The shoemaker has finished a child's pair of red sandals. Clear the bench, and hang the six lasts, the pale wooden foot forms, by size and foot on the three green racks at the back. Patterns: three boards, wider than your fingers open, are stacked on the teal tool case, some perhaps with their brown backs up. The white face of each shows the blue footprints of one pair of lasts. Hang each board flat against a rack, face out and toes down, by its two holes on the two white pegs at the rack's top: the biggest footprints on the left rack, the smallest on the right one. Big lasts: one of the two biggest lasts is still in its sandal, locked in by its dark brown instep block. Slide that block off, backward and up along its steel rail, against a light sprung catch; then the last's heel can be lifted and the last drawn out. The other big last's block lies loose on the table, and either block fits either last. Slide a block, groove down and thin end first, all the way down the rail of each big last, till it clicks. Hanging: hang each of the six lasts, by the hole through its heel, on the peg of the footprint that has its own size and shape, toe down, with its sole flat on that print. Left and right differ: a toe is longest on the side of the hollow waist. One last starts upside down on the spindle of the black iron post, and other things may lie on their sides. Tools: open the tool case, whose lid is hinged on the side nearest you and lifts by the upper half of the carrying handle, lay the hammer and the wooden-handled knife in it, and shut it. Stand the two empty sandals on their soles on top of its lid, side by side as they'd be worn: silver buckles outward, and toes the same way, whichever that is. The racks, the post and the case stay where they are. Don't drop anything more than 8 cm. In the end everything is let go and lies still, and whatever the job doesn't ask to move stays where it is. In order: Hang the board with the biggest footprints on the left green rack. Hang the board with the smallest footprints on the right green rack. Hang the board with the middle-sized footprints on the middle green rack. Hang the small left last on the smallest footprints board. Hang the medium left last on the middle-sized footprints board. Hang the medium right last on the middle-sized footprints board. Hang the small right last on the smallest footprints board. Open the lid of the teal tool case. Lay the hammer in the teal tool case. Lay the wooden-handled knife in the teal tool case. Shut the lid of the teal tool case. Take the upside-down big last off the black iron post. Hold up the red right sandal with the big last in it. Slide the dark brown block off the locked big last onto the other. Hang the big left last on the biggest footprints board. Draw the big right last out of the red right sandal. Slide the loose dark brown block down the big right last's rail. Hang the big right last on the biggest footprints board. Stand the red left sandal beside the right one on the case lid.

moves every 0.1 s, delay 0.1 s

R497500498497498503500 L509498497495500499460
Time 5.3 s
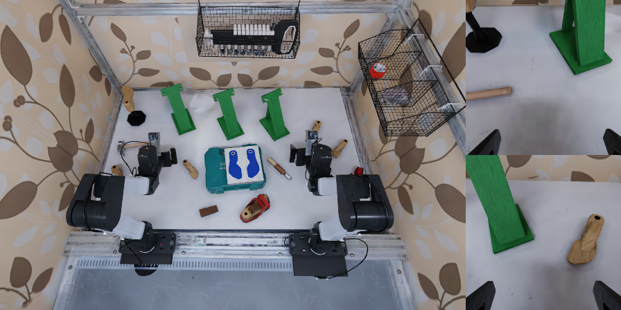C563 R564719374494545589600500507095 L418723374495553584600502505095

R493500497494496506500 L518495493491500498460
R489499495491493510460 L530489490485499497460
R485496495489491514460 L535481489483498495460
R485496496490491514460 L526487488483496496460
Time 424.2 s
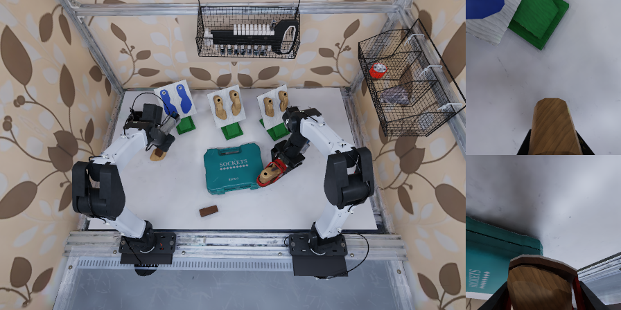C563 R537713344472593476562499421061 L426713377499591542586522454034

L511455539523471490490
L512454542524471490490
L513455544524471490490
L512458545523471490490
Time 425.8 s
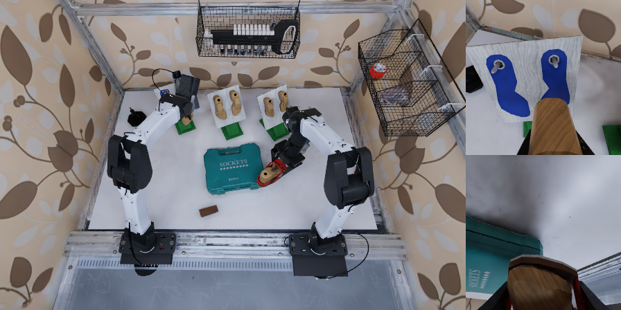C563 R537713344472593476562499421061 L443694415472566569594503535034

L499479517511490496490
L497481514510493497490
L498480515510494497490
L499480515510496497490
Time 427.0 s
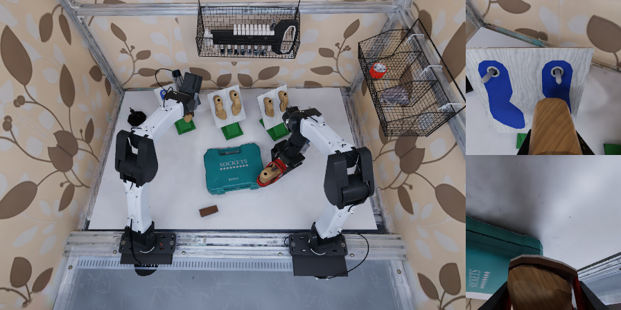C563 R537713344472593476562499421061 L441697419468566568591502541034

L502476511510498497490
L501482507508498498490
L500490503504498499490
L500494500
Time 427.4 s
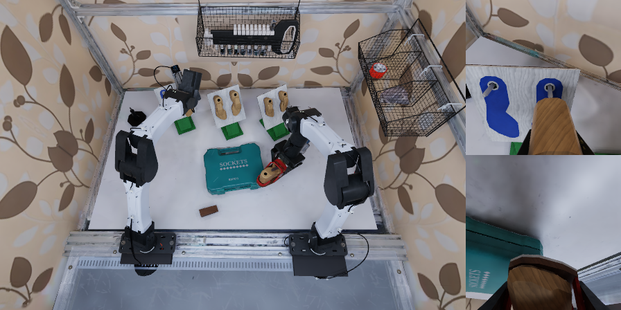C563 R537713344472593476562499421061 L442692422468561573591497542034

L500496499
L501498499
hold
hold
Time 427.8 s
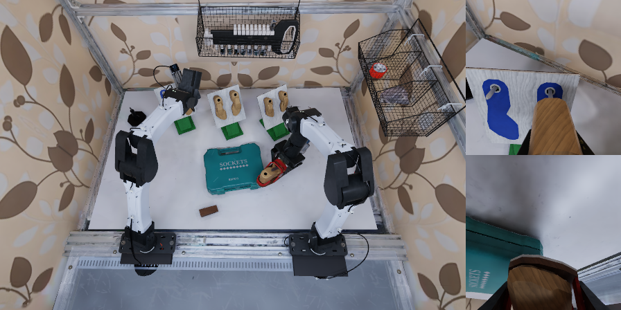C563 R537713344472593476562499421061 L442691422468560573590496543034

hold
L499502498
L499502498
L500501498
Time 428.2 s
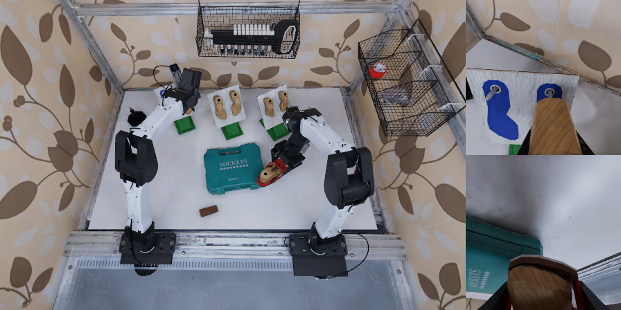C563 R537713344472593476562499421061 L442691422468560573590496543034

L500501498
hold
hold
hold
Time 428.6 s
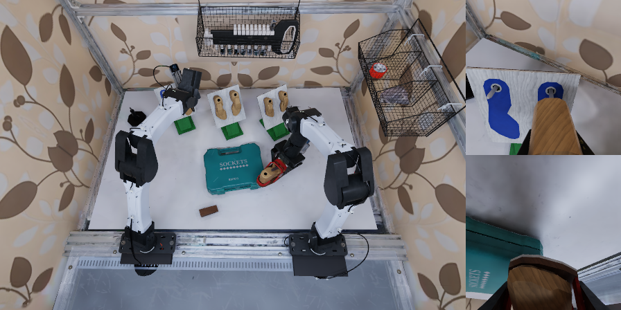C563 R537713344472593476562499421061 L442691422468561573590496543034

L499502501500502502490
L498505503500503503490
L498507504500503504490
L499509504500504505490
L498509504500503504490
L498509504500503504490
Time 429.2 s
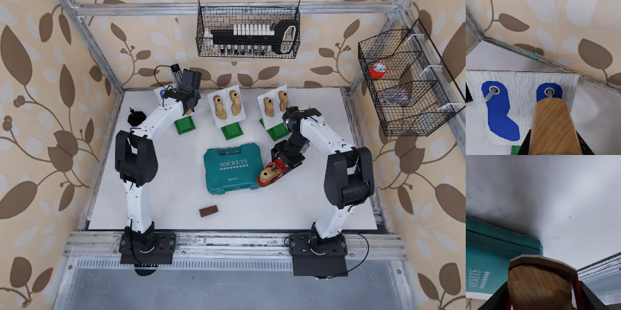C563 R537713344472593476562499421061 L442692423468560573591499541034

L498507504500502503490
L497507503
L497507503
L497508502
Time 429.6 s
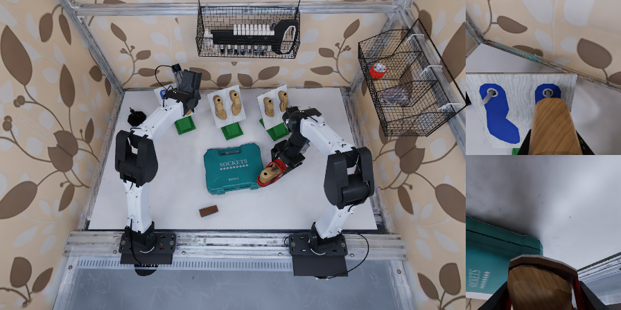C563 R537713344472593476562499421061 L442692423468559574592500539034

L497508502
L497508502
L498506501
L499504501
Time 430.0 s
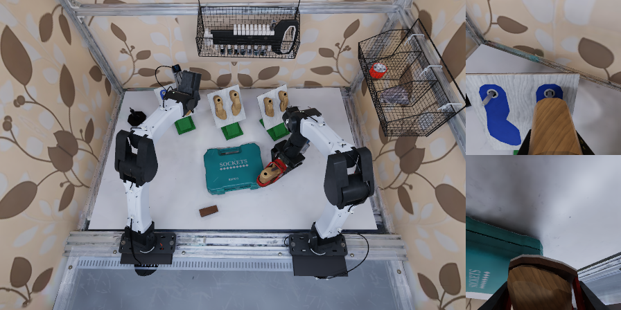C563 R537713344472593476562499421061 L441693423468559574592501539034

L501504501
L501503500
L501503500
L501503500
L501503500
L500502500
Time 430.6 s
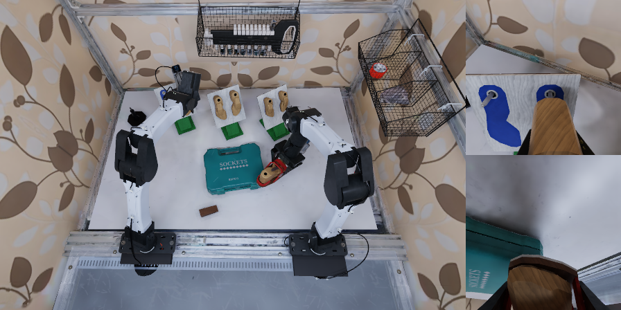C563 R537713344472593476562499421061 L441693424468559574592501539034

hold
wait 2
L500501502
L499502504
L498503505
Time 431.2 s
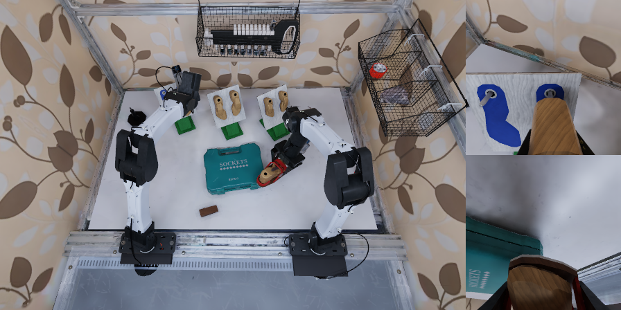C563 R537713344472593476562499421061 L441694424468559574592502539034

L497503507
L498503506
L499502505
L499502503
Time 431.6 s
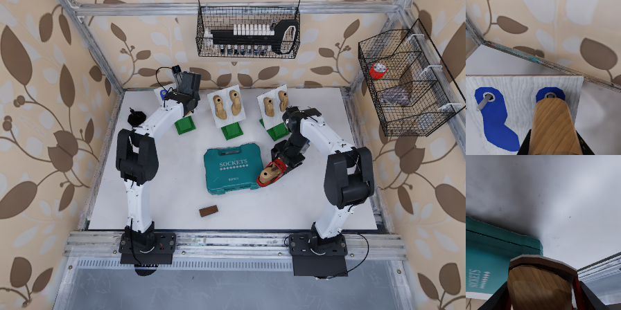C563 R537713344472593476562499421061 L440695425467558575592501540034

L500501502
hold
hold
hold
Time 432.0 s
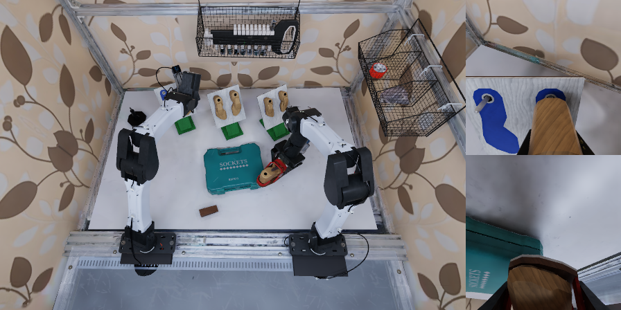C563 R537713344472593476562499421061 L440695426467558574592501540034

hold
hold
hold
hold
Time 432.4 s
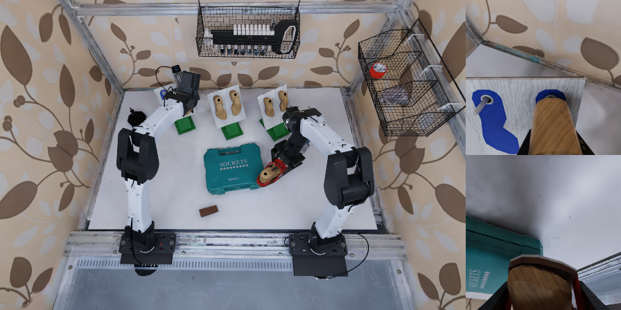C563 R537713344472593476562499421061 L440695426467559574592501539034

hold
L500501501
L499502502
L499503504
L498504505
L497505506
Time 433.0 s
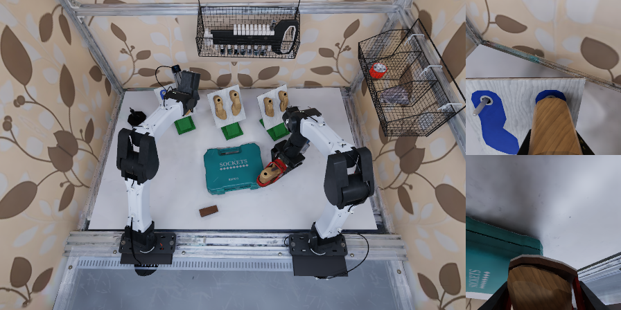C563 R537713344472593476562499421061 L440696426468559574592501539034

L497505507
L498504505
L498503504
L499502502
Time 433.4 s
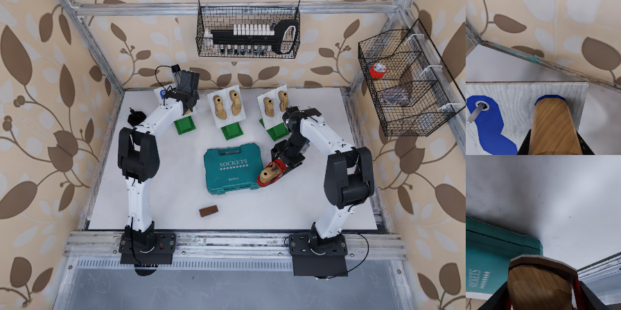C563 R537713344472593476562499421061 L439696427468559574592502539034

L499502502
L499501502
L499501502
L499501502
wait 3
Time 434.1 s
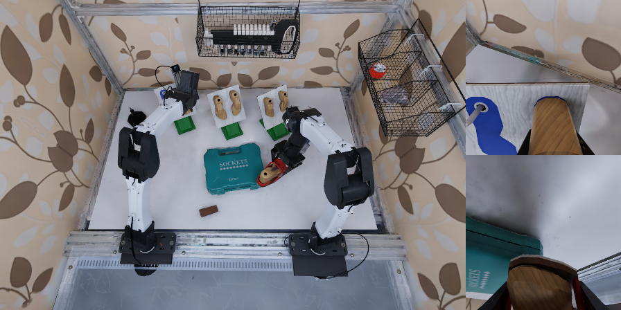C563 R537713344472593476562499421061 L439697428468559574592501539034

hold
L501500499500500501530
L502501498500500502530
L508491485500500502526
L513481471
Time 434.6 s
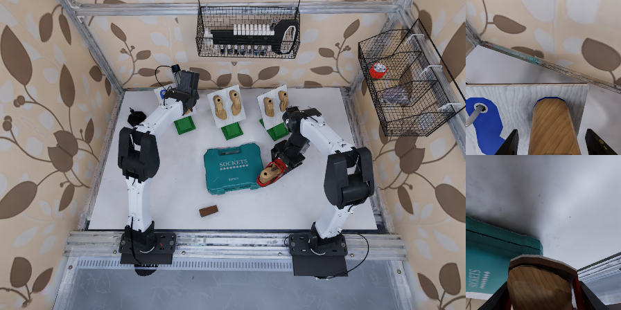C563 R537713344472593476562499421061 L439697428468559574592501539062

L515475461
L517465456
L515464462501501499500
L510473467499503500500
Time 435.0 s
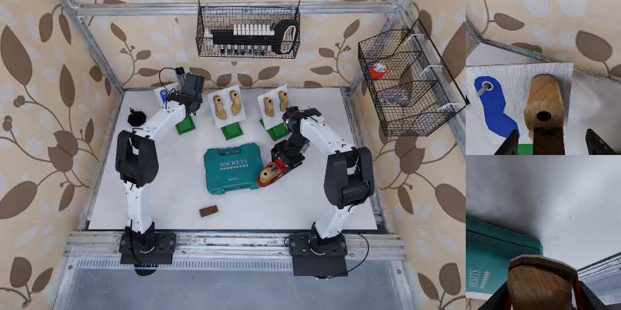C563 R537713344472593476562499421061 L445690419469558575593502536062

L514485466497508500491
L521493461496513500491
L529494456496517500495
L535490455497519500500
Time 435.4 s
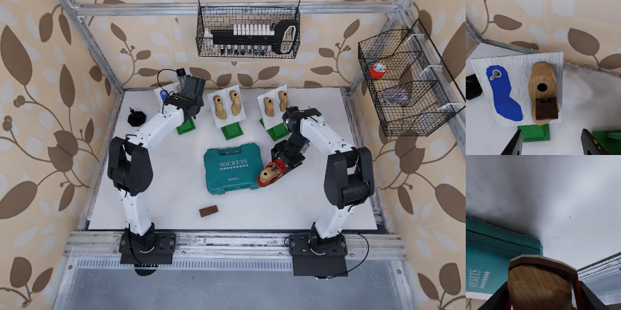C563 R537713344472593476562499421061 L449689410475561575596504529054

L535487459498518499500
L533489460498518499500
L532494459497518500500
L530497457496517500500
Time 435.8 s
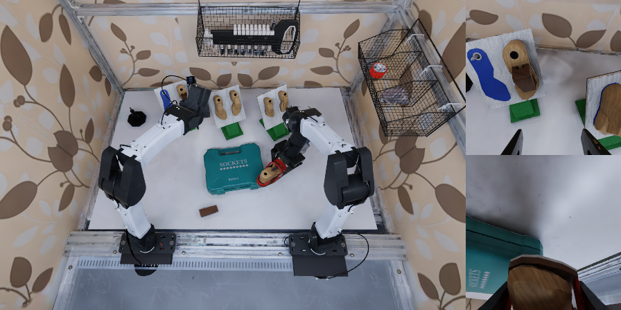C563 R537713344472593476562499421061 L459687399488563576599505511054

L532496457496517500500
L532496457496517500500
L530497457496517500500
L528499455496517501500
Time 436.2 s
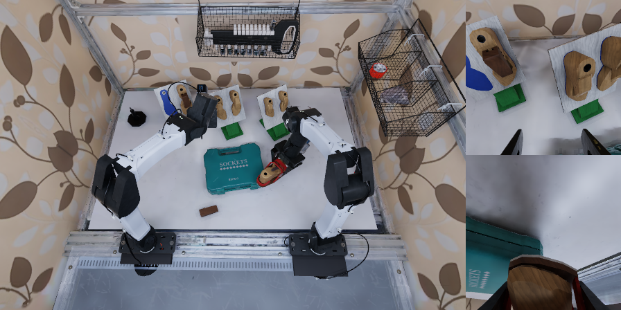C563 R537713344472593476562499421061 L470686389501565576600504495054

L527501453495517501500
L528501452495517501500
L519500463496512501500
L518501463496512501500
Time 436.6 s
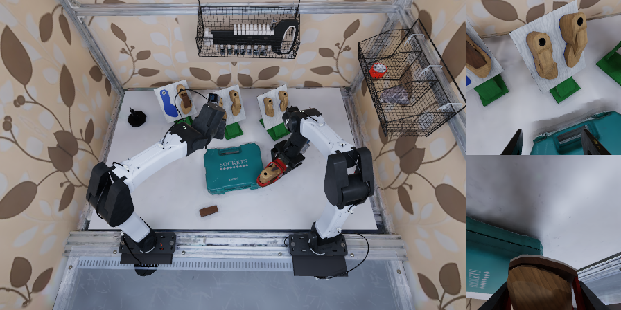C563 R537713344472593476562499421061 L479686378513567573598504479054

L518503461495513502500
L522504454495515502500
L517502461496513501500
L516502461496512501500
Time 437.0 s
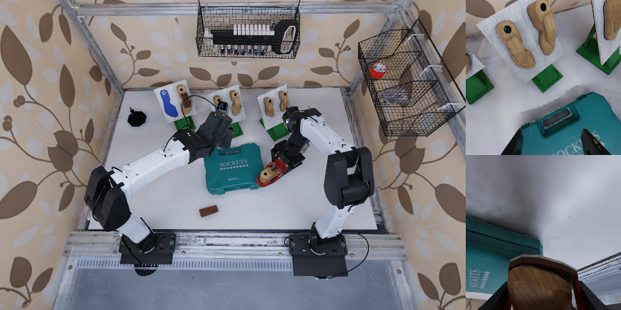C563 R537713344472593476562499421061 L487687368521569569594504467054

L517503461495513501500
L521504455495515502500
L516504462495513502500
L514504461496512502500
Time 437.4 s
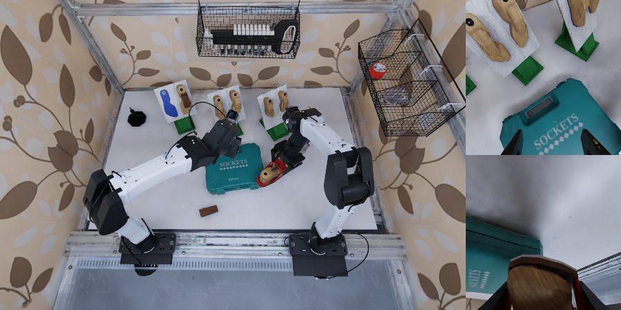C563 R537713344472593476562499421061 L495688359529571564589503455054

L515504461496513502500
L519504456495515502500
L514503462496512501500
L513504463496512501500
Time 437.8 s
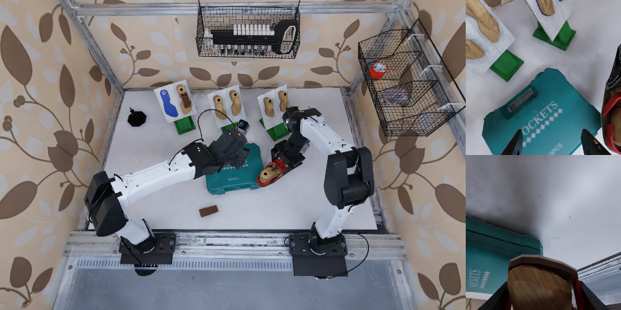C563 R537713344472593476562499421061 L502689350536573558583503445054

L515504462496513501500
L519506456495516502500
L514505463496513502500
L514507465496513502500
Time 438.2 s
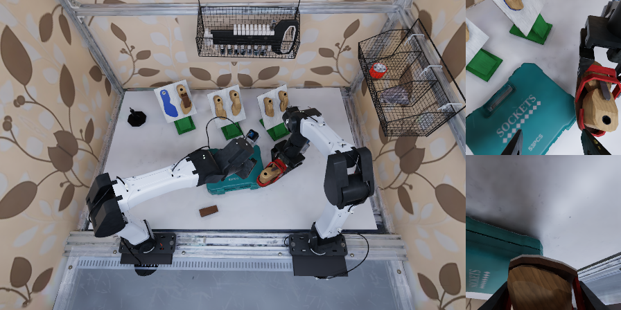C563 R537713344472593476562499421061 L508689340543574551576501434054

L514508468496513502500
L515509467496513502500
L515509469496512502500
L513510476496511502500
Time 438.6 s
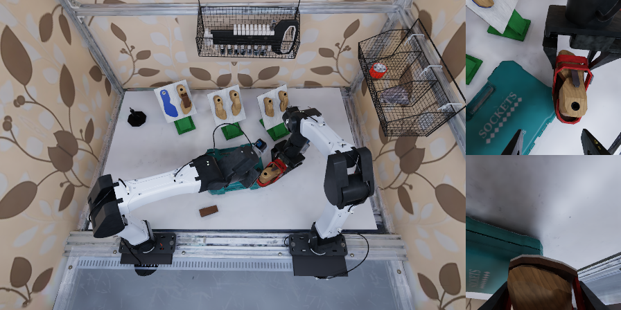C563 R537713344472593476562499421061 L513691333548575545568500427054

L512510481496511502500
L509507486497509501500
L509505490498506500500
L508503493499504499500
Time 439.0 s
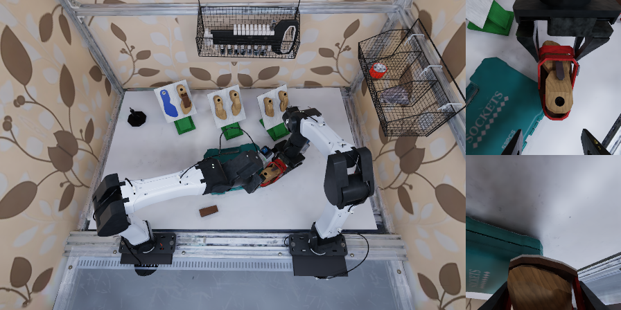C563 R537713344472593476562499421061 L515694331549578539563499423054

L508504496499503499500
L508504497500503499500
L507504498
L507503498
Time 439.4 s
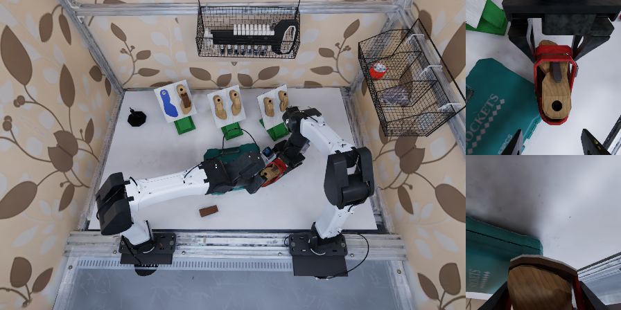C563 R537713344472593476562499421061 L517696331549578539562499422054

L505502497
L504501495
L502500495
L502500494
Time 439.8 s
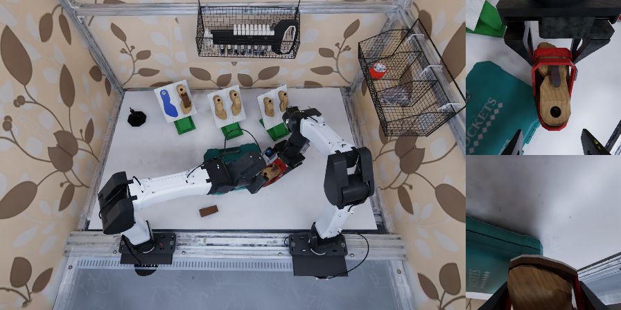C563 R537713344472593476562499421061 L518697331550577539562499422054

L501500494
L501500494
L500500496
L500500497
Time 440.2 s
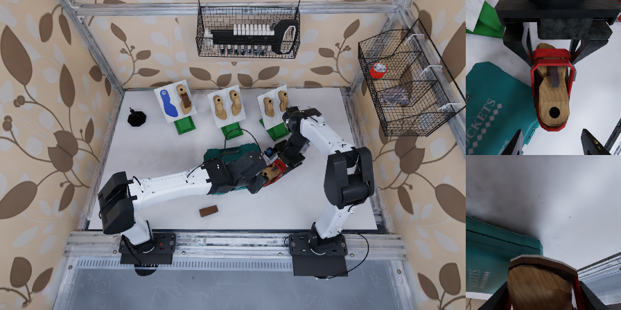C563 R537713344472593476562499421061 L518697331550577538562499421054

L499500497
L499500498
L499500498
L499500498
L499500498
hold
